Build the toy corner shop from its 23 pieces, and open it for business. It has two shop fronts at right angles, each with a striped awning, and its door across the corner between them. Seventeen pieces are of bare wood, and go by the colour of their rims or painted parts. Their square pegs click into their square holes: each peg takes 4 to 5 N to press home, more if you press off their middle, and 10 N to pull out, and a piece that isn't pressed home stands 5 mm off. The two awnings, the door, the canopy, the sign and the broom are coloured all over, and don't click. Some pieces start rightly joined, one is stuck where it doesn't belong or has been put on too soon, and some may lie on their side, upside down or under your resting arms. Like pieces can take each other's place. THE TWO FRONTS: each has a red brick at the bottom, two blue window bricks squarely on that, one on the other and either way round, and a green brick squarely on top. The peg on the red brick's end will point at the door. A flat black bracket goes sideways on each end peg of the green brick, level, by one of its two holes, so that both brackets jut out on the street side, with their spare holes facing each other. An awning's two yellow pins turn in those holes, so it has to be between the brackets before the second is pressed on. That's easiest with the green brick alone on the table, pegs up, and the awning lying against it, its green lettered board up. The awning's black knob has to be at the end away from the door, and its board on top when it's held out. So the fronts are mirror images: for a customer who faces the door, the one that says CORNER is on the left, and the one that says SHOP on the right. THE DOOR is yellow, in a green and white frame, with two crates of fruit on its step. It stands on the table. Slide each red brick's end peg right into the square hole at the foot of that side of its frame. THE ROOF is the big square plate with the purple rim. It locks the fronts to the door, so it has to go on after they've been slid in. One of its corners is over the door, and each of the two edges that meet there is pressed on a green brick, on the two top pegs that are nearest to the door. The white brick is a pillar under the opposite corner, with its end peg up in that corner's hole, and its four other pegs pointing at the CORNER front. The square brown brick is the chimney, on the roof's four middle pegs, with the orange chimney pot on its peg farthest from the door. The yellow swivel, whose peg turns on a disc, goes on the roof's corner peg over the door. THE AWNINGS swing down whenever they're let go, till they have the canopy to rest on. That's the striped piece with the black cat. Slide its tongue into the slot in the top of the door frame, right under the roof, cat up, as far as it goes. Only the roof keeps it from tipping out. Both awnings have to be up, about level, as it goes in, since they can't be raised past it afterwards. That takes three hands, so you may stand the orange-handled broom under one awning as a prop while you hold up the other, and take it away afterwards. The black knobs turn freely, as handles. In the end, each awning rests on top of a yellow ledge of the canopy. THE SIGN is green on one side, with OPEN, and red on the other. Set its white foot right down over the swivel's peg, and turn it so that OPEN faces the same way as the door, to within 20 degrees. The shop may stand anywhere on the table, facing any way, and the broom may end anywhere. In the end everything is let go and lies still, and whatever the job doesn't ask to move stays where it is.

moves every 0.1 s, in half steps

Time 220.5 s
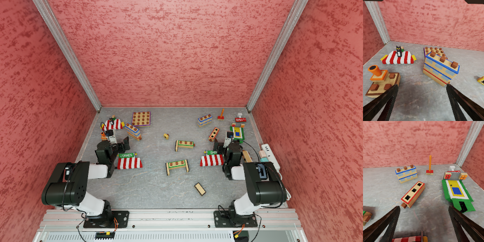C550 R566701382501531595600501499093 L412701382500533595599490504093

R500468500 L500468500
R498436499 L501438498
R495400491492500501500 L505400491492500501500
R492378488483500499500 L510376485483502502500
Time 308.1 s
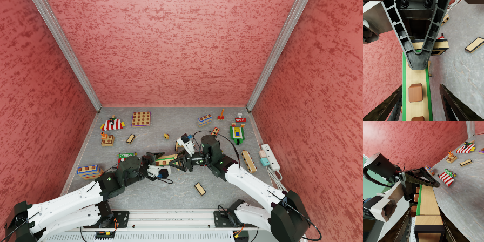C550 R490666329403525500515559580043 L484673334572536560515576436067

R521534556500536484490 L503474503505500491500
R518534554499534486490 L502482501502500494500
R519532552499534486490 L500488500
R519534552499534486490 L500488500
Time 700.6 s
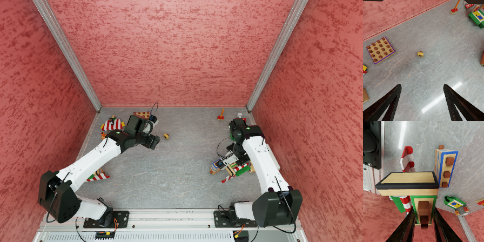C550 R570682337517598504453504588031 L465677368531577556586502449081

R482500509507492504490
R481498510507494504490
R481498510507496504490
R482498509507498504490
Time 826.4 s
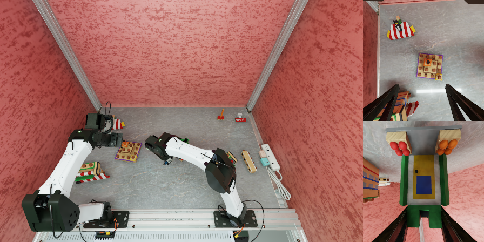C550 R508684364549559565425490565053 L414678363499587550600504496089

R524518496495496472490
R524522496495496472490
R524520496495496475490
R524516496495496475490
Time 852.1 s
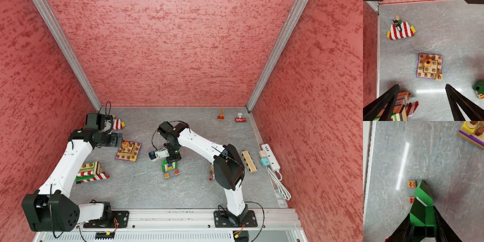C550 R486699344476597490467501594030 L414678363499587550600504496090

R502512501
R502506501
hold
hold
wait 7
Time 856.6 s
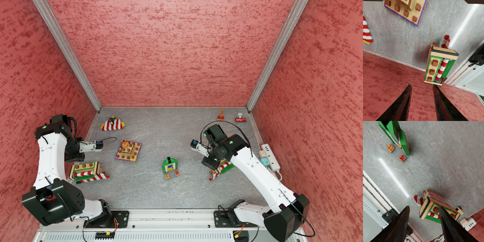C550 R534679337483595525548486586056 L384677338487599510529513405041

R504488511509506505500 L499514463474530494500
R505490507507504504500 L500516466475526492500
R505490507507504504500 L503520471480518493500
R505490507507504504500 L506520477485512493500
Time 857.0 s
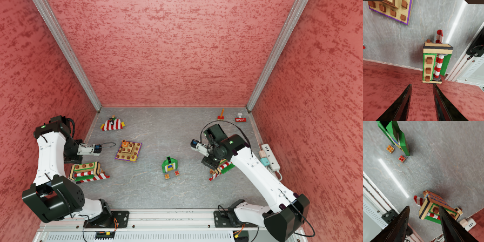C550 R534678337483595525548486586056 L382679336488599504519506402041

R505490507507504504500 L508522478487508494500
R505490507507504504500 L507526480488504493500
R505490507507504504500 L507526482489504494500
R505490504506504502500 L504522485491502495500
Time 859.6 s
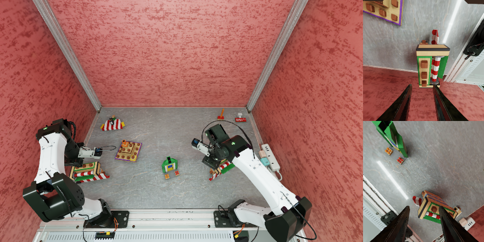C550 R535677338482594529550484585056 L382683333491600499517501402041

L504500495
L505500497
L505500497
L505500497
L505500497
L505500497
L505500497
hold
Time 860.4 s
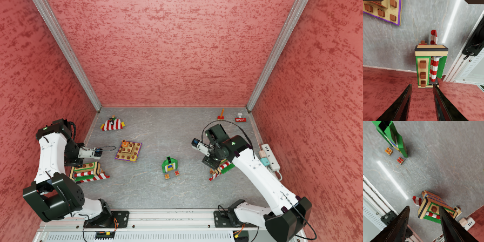C550 R535677338482594529550484585056 L383683333491600498517500402041

hold
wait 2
L500510500
L500518500
L497522500
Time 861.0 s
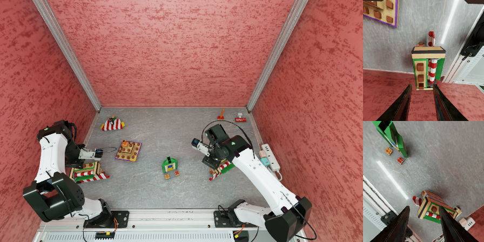C550 R535677338482594529550484585056 L384685332493600496517497401041

L495516506
L491512511506500505500
L491514511507500504500
L492516509507500504500
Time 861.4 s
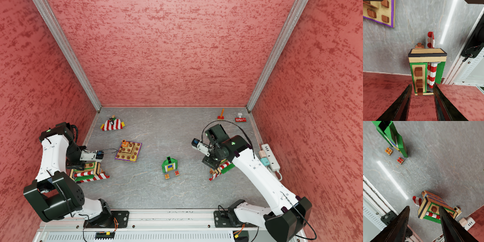C550 R535677338482594529550484585056 L384688331494600495517496401041

L491514511507498504500
L491506511507498504500
L491498511509498505500
L492496509506498505500
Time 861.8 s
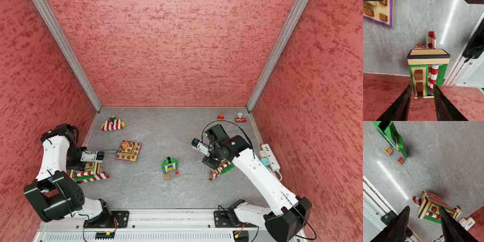C550 R535677338482594529550484585056 L383690331493600495517496402041

L494496508506500505500
L494496508506500505500
L494496508506500505500
L494496508506500505500
L494496508506500505500
L494496508506500505500
L494496508506498505500
L494494508506500505500
L495494506505500504500
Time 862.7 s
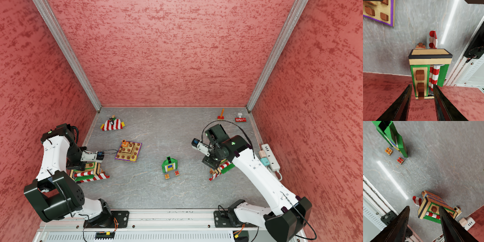C550 R535677338482594529550484585056 L383690332493600496517497401041

L496494505
L496494505
L496494505
L496494505
L496494505
L496494505
L497494503
L497494503
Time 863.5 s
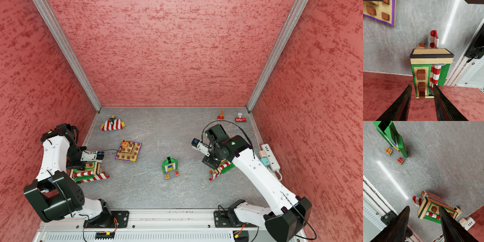C550 R535677338482594529550484585056 L383690332492600497517498401041

L499496502
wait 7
L497504500
L497508500
L498512499
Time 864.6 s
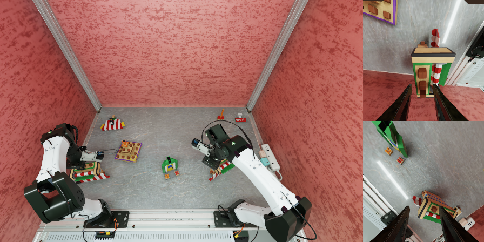C550 R535677338482594529550484585056 L382690332491600498517500401041

L500516497
L500518497
L498518499
L497516500
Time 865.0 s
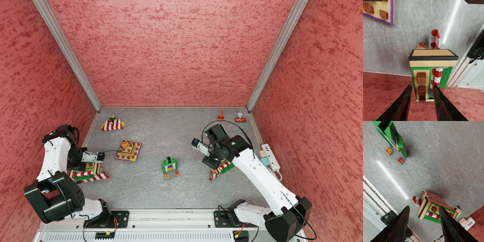C550 R535677338482594529550484585056 L383692332491600498517499401041

L497516500
L497512500
L498510499
L498506499
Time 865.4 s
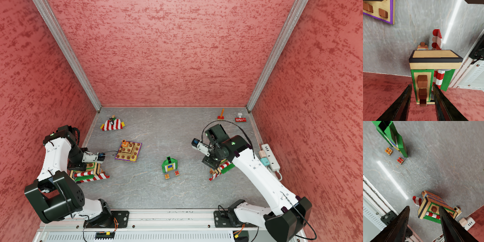C550 R535677338482594529550484585056 L382693333491600498517500401041

L500506497
L500504497
L501504496
L501504496
L501504496
L501504496
L501504496
L500504497
L500504497
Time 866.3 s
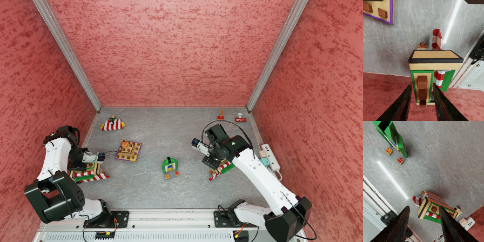C550 R535677338482594529550484585056 L382693332491600498517500401041

hold
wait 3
L498502499500500500477
L498502499500500500477
L500500500500500500487
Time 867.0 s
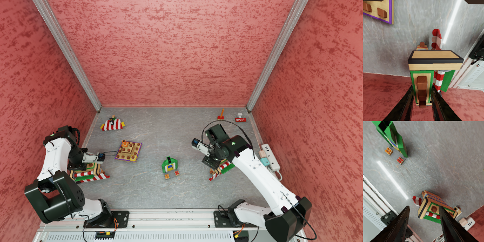C550 R535677338482594529550484585056 L382694332491600498517500401031

L500500500500500500488
L500500500500500500488
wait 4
L500468500
L500436500
L519406524506508502490
L538390548512516505490
L562418554510520503490
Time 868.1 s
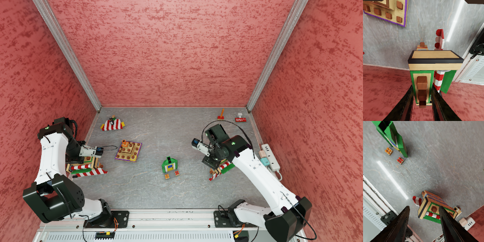C550 R535677338482594529550484585056 L384680338488599505511507401031

L576448550506520499490
L575470544501518498490
L551480532498510499490
L552478538503508500490
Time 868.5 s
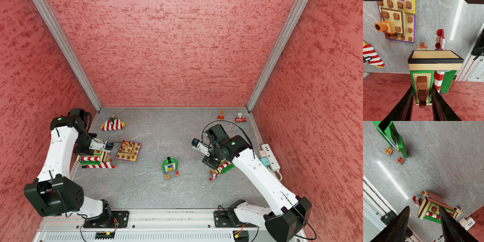C550 R535677338482594529550484585056 L396676344489599508498508400031

L559478539506510499490
L572478545506514499490
L559482539506510499490
L560486534504510498490
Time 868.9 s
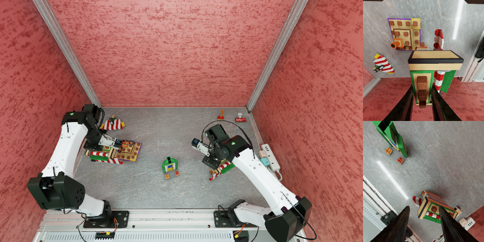C550 R535677338482594529550484585056 L406674350490599511488509401031

L567490532504510498490
L580488535504514498490
L567488529504510498490
L565490525504508498490
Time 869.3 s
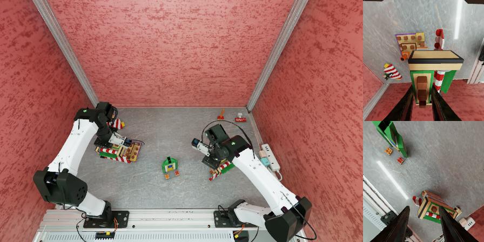C550 R535677338482594529550484585056 L417674353491599512479510403031

L570494522504510498490
L585496524503512497490
L570496522503510497490
L568498518503508497490
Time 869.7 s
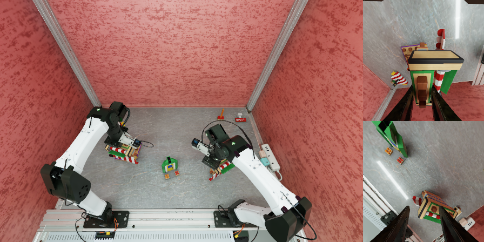C550 R535677338482594529550484585056 L428675355492599512471509405031

L573502512501508498490
L589504512501512498490
L573502512501510498490
L569508508500506497490
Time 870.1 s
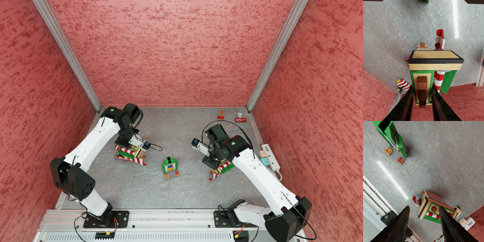C550 R535677338482594529550484585056 L440677355493599510462507408031

L571512502498506499490
L580518501497508500490
L571514502498508499490
L558516502498504499490
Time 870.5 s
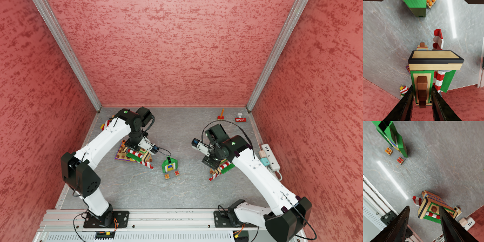C550 R535677338482594529550484585056 L449681353492599507456502410031

L546516502498500499490
L543518502497498500490
L541520500496500502490
L537516499
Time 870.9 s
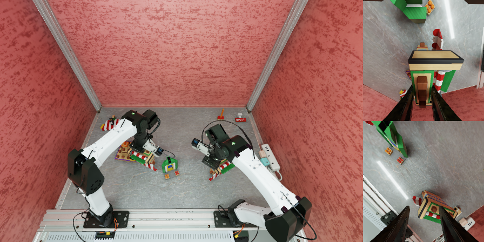C550 R535677338482594529550484585056 L454685352490599503455499410031

L530512502
L526510503
L524512502
L523516498
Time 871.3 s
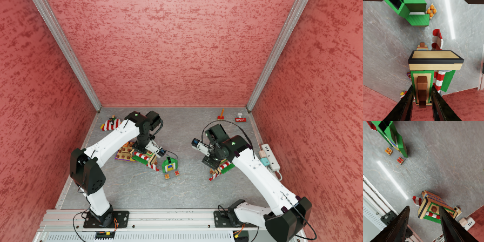C550 R535677338482594529550484585056 L456686352491599504456500410031

L521520497
L518516497
L516512500
L514506502
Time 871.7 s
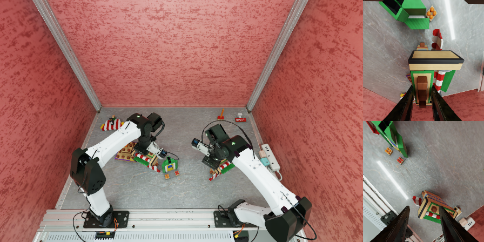C550 R535677338482594529550484585056 L457688351491599504456500410031

L512506502
L513506500
L511506499
L511504499
L511504499
L510504501
L510504501
L510504501
L510504501
L510504501
L510504501
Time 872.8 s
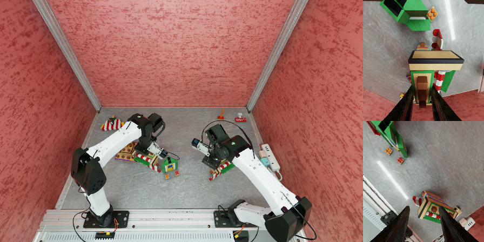C550 R535677338482594529550484585056 L458688351490599504456499410031

L507500501
L506498502
L503496503
L503496503
L503496503
L503496503
L503496503
L503496503
L503496503
L503496503
L514500499
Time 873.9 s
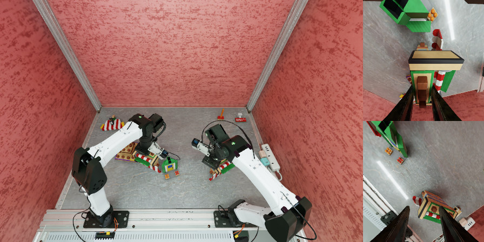C550 R535677338482594529550484585056 L458689351490599504456499410031

L521504494
L526508491
L520510491
L512512495
